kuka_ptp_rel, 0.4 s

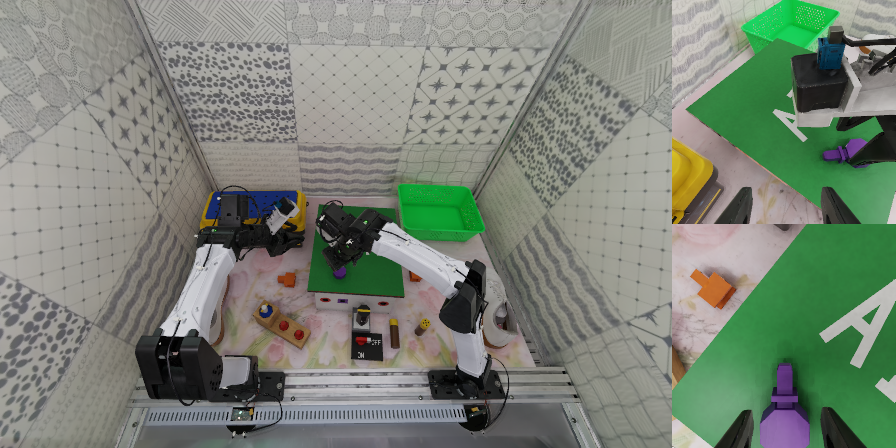R joints 54 117 120 -72 6 16, 296 61 198, 28 23 -93, 59 -80 -2, 45. L joints -1 76 72 -44 47 40, 328 175 279, 43 -76 -49, -87 -49 0, 45. Camera -132 80 886, 63 -2 -77, -1 -100 2

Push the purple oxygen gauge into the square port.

R: PTP_REL {A1 0.08, A2 -0.12, A3 -0.29, A4 0.22, A5 0.19, A6 0.17}
R: GRIP(44.8)
L: PTP_REL {A1 -0.13, A2 -0.06, A3 -0.07, A4 0.08, A5 0.13, A6 -0.20}
L: GRIP(44.7)
